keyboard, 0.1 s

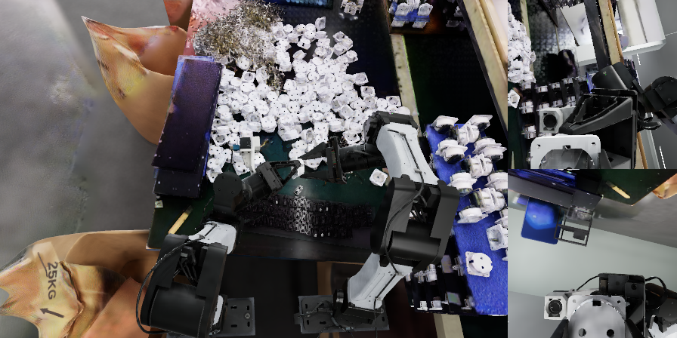R 120 708 338, -91 41 1, 8 21 -97, 41. L 96 690 334, 86 -1 50, 9 -98 -18, 8. Camera 982, 0 90 43, 100 0 0

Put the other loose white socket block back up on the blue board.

R> x6 L> x4
